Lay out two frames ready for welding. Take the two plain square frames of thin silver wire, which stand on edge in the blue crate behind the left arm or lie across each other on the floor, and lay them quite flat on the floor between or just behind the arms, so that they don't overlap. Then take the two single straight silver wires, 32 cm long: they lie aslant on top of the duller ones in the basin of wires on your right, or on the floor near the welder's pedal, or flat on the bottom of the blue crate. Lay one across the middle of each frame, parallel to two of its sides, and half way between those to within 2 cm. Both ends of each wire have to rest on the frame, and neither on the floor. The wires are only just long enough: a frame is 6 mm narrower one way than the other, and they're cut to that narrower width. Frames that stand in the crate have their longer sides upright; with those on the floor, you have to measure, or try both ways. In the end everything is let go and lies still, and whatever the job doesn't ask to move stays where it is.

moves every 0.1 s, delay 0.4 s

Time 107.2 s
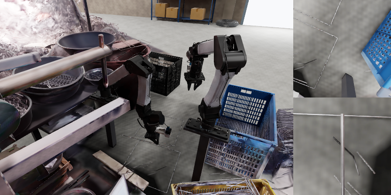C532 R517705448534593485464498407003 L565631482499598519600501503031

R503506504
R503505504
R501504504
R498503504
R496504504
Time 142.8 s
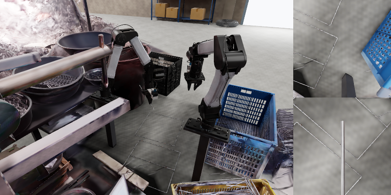C532 R508672506509595470407497464004 L565631482499598519600501503031

R533524526498480497498
R533525526498480497498
R533525526499479498498
R533526527499479498498
R533526527499479498498
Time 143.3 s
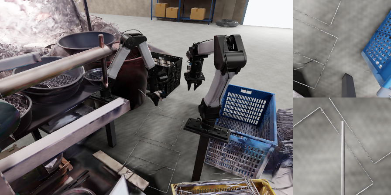C532 R519682515516595473418498443004 L565631482499598519600501503031

R531527529499479499498
R529528529500479499498
R527528528500480499498
R523525524500482499498
R520521521500484499498
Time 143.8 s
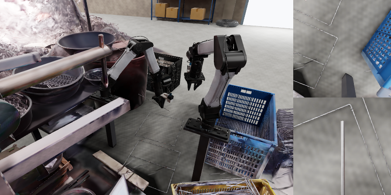C532 R530693524524594477434498425004 L565631482499598519600501503031

R514513516500489499498
R511511514501490500498
R510511513501491500498
R511512514501492500498
R509512512500493500498
